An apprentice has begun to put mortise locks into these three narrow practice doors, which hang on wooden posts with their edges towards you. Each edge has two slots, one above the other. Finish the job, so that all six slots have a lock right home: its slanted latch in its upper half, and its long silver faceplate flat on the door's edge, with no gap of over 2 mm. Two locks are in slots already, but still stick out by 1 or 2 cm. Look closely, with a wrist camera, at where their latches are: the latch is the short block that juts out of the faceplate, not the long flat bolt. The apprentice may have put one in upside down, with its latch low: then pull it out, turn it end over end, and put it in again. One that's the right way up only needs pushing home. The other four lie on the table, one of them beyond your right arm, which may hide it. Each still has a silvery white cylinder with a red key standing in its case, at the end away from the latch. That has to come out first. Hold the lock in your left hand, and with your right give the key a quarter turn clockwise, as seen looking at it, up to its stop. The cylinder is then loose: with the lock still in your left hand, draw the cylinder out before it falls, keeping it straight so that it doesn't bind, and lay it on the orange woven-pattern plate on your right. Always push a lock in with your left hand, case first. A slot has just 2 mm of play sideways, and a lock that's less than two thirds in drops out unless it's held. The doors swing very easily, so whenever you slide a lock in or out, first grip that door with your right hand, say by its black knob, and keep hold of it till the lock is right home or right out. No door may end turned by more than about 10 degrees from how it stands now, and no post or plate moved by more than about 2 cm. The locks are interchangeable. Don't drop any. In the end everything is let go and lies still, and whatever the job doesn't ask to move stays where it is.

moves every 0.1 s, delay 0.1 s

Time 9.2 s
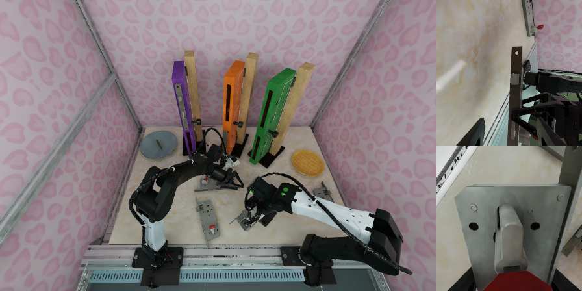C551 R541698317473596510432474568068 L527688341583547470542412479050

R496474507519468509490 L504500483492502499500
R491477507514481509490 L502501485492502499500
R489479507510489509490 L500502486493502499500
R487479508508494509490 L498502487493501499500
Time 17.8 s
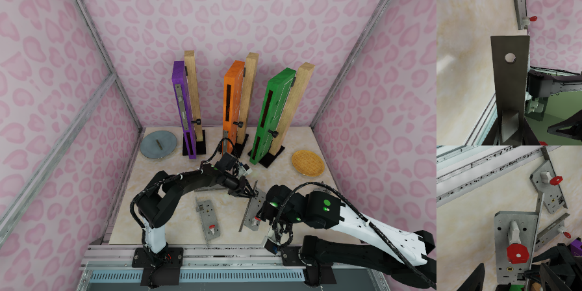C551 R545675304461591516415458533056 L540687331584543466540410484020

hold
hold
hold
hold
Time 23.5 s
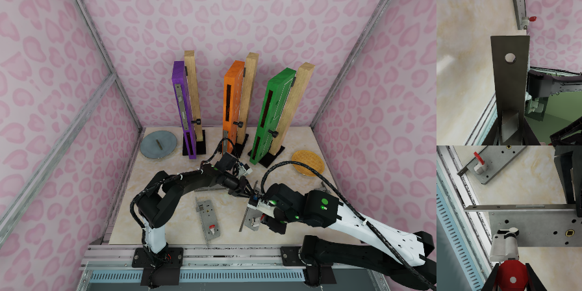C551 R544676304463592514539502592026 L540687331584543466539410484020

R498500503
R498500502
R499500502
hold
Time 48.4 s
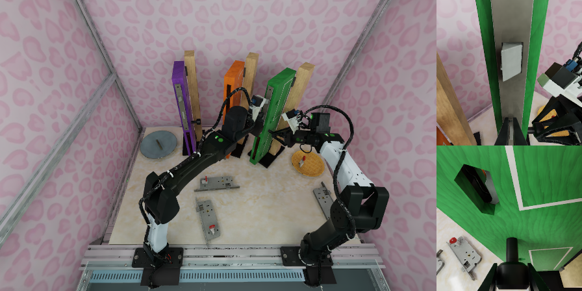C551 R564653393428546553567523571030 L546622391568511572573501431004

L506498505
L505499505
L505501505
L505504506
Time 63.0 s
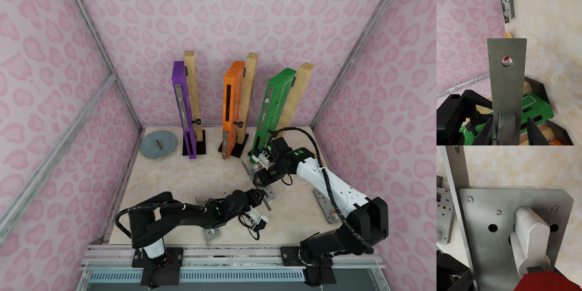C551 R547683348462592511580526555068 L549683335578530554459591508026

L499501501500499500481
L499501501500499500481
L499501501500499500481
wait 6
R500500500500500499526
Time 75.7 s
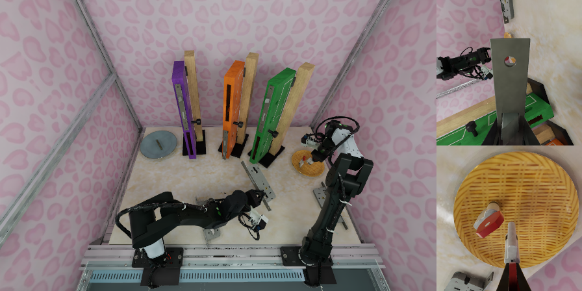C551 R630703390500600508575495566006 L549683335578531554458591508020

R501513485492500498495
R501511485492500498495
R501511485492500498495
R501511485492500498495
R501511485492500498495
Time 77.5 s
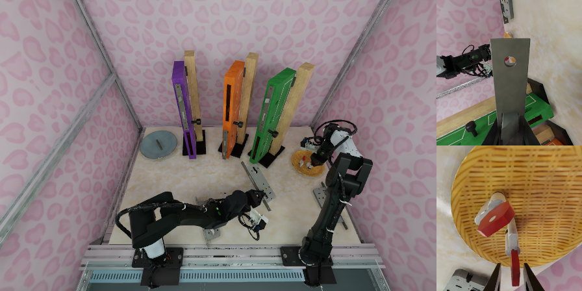C551 R630707386502600502575497566023 L549684335578531554458591508020

hold
hold
R497493495498500502500 L499500500497499498490
R493484490496501504500 L498501500494498497490
R488464497504503507500 L486495510479490487490
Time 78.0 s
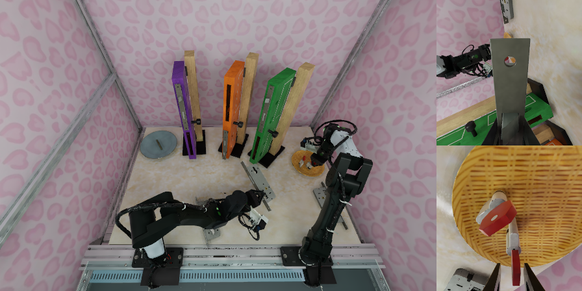C551 R630706385502600500575498566023 L548684335578531554459591507020

R483447507513506509500 L475488520465483476490
R470430506521508515500 L464482530454476467490
R460411502527510520500 L458476538448472461490
R450402497530510525500 L459478539447472458490
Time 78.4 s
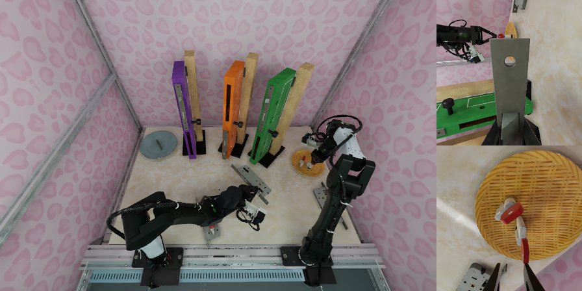C551 R625696386493599508578500563024 L541681341575531559481595474020

R443407492529508530500 L462483536446474457490
R437419492526505535500 L467488535447478457490
R434428494524502538500 L471489536448480457490
R431430501525498540500 L478481542453483455490
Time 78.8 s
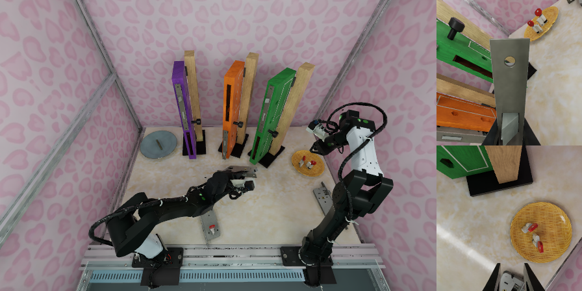C551 R610669382471589535582504557024 L527676355568529568534569436020

R428426506527494542500 L486468548459485452490
R426435512526491541540 L496465560471487454490
R424444516524488539540 L503474570478489457490
R438465517516490529525 L513489554486494471490
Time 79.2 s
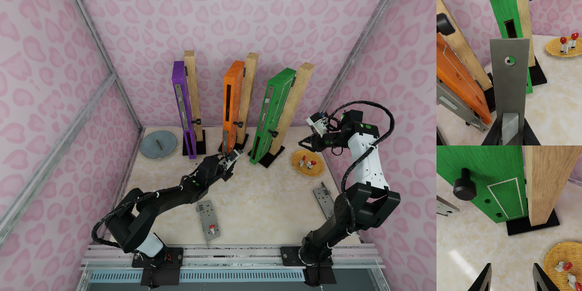C551 R590654382442565548576523561052 L519671372564527572569521431020

R454479517511493519505 L519497534491499482490
R470483512508496512500 L522490513497502490490
R478487506506496508500 L523479506502504492490
R486486503506497506500 L520475504504504493490
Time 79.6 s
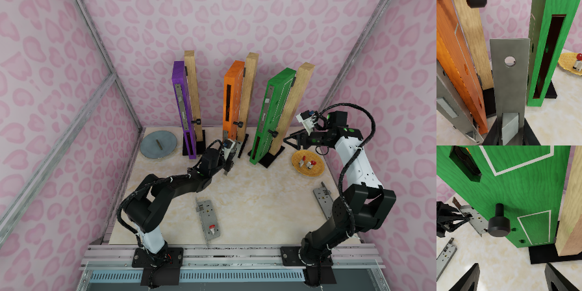C551 R577652386429552547568533566067 L520676383562527574577501436020

R490485501506497505500 L516478503504504494490
R492486500506498504500 L513483503503504495490
R493486500506497504500 L511486503503503496490
R493486499506497503500 L511487503503503496490
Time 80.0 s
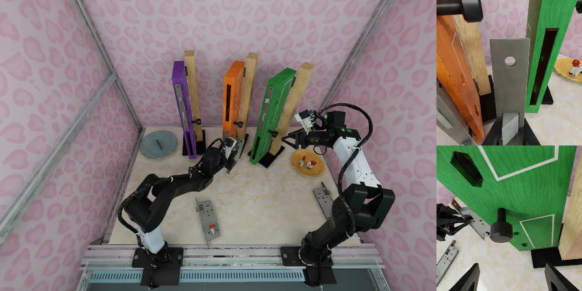C551 R575652387428550547567534566067 L522674383563524574576500435020

R493485499506497503500 L511486503503503496490
R494487499505498502500 L510486502503503497490
R496489498504498502500 L507487501503502497490
R498492498503499501500 L505491499
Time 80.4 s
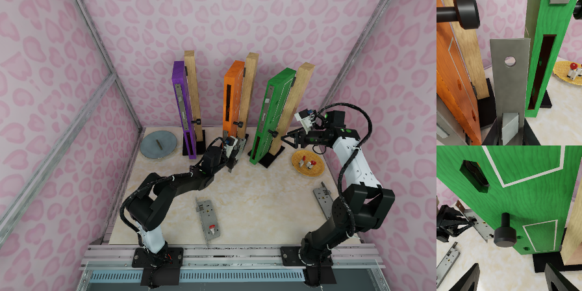C551 R574650387426547547565534568067 L524672385565522573575499434020

R499496499 L502497499
hold
R501502500 L499503500
R501502500 L499502501
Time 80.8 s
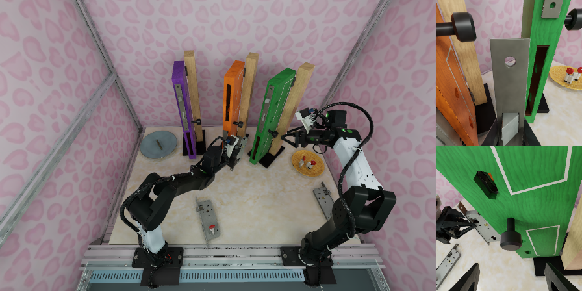C551 R573648387425545548564533570067 L525670384566519573574499433020

R501502500 L499503501
R501502500 L499502501
R501502500 L499502501
R501502500 L499502500
R501502500 L499502500
R501502500 L499502500
R501502500 L499502500
L499502500
L499502500
L499502500
L499502500
R496502508501502499500 L503502498
R492503515504504499500 L507502496501498501490
R486506518504503499500 L516506488500499501490
R483506519504502499500 L524509482500501502490
R484501518504502499500 L523507483
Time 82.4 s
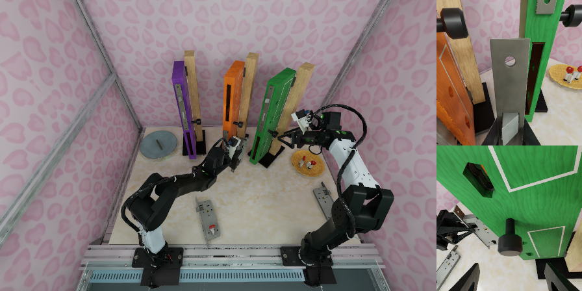C551 R570651388425546548564534569067 L528671382565520573575500433020

R485503517503502499500 L517503489500501500490
R489506514501501499500 L509498496501500499490
R492508512 L504495501
R496508511 L501493503
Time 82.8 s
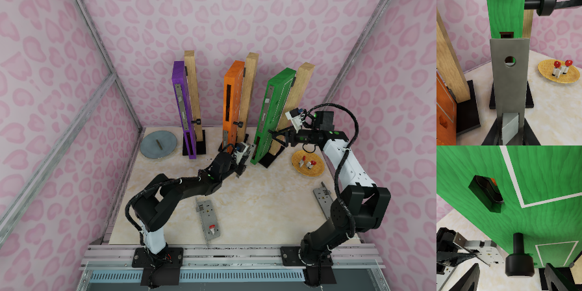C551 R565651390424544548564533570067 L534674377568522570572500430020

R499506510 L501492502
R500506509 L502492501
R500505508 L502491501
R500505508501501499460 L502491501
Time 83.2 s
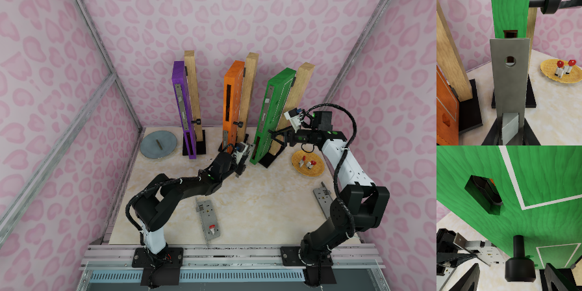C551 R564651391424545548564533570067 L534674378566523571573501432020

R500505508501501499460 L502492501
R500505507501501499460 L502493501
R498502502500499501470 L501495501
R498502502500499500471 L500498500
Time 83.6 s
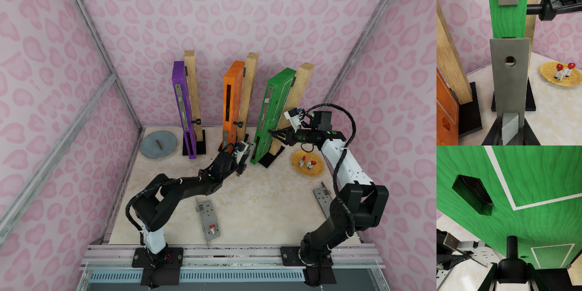C551 R565652392426545550565531569030 L534672378567521572573501432020

R498502502500499500471
R498502502
R498502502
R498502502
R498502502
R498502502
R498502502
R498502502
R498502502
R498502502 L501501502
R498502502 L503501505
R498502502 L503501505
R498502502 L505501507
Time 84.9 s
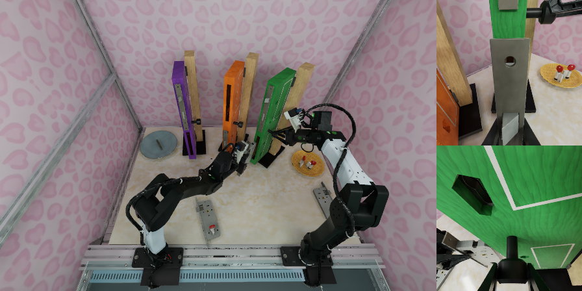C551 R565652392426545550565531569030 L535672378567520572573501432020

R498502502 L506501507
R498502502 L505501506
R498502502 L505501506
R498502502 L505502507
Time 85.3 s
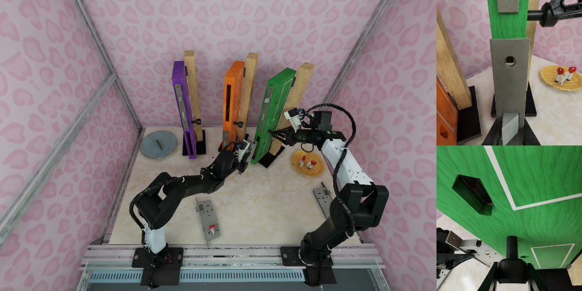C551 R565652392426545550565531569030 L536672380567519572573501432020

R498502502 L504502506
R498502502 L505503506
R498502502 L505504506
R498502502 L506504507
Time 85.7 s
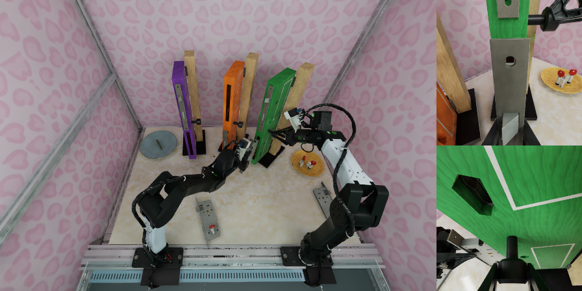C551 R565652392426545550565531569030 L538671382567518572573501432020

R498502502 L506504507
R498502502 L504502506497501502490
R498502502 L503501505497501502490
R498502502 L502499504497501503490
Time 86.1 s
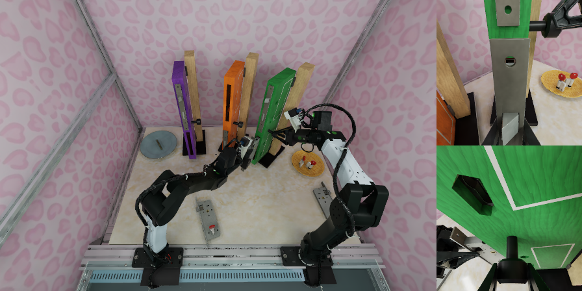C551 R565652392426545550565531569030 L539669384567517572573501432020

R498502502 L502500503497501503490
R498502502 L502498503498501502490
R498502502 L502496503
R498502502 L502493504
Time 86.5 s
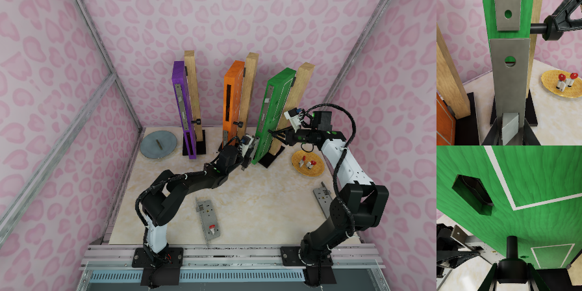C551 R565652392426545550565531569030 L540669384567519572573501432020

R498502502 L502492504
R498502502 L503490504
R498502502 L503487504
R498502502 L504484505
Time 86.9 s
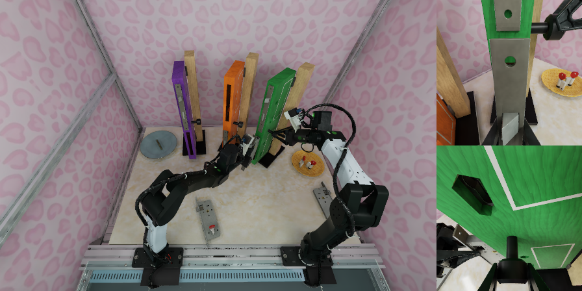C551 R565652392426545550565531569030 L540668385567521572573501432020

R498502502 L503484505
R498502502 L504482506
R498502502 L505479506502501498490
R498502502 L505478507503502497490
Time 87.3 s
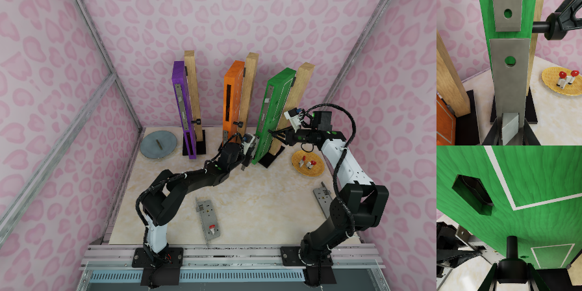C551 R565652392426545550565531569030 L541668385566524571573500432020

R498502502 L506478508504502496490
R498502502 L507478509506502494490
R498502502 L508478507506502494490
R498502502 L507479507507502493490
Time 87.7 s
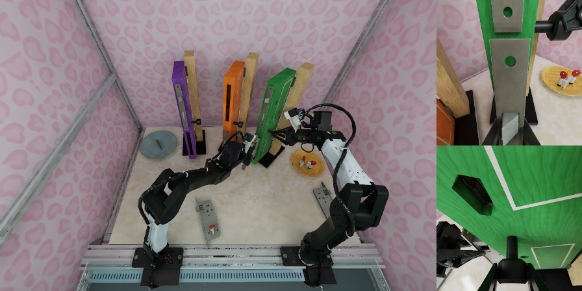C551 R565652392426545550565531569030 L542669386566525571573500432020

R498502502 L507481507508502493490
R498502502 L507482508508502492490
R498502502 L507483508508502492490
R498502502 L506485507508502492490
